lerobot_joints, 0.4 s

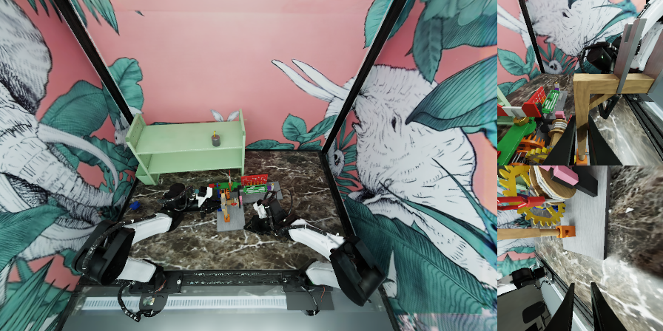R joints 34 74 32 -11 -31 46, 199 -63 74, 13 71 -70, 3 -70 -71, 20. L joints -21 84 31 40 62 12, 261 46 187, 11 -99 -9, -99 -11 0, 14. Camera -106 -46 891, 63 -2 -77, -1 -100 2
{"right_j1.pos": 34.2, "right_j2.pos": 74.3, "right_j3.pos": 32.0, "right_j4.pos": -10.7, "right_j5.pos": -31.0, "right_j6.pos": 46.4, "right_grip.pos": 21, "left_j1.pos": -20.8, "left_j2.pos": 83.9, "left_j3.pos": 30.9, "left_j4.pos": 40.4, "left_j5.pos": 62.0, "left_j6.pos": 12.0, "left_grip.pos": 15}

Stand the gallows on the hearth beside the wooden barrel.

{"right_j1.pos": 34.2, "right_j2.pos": 74.3, "right_j3.pos": 32.0, "right_j4.pos": -10.7, "right_j5.pos": -31.0, "right_j6.pos": 46.4, "right_grip.pos": 21, "left_j1.pos": -20.7, "left_j2.pos": 85.1, "left_j3.pos": 30.4, "left_j4.pos": 41.8, "left_j5.pos": 62.2, "left_j6.pos": 12.6, "left_grip.pos": 11}
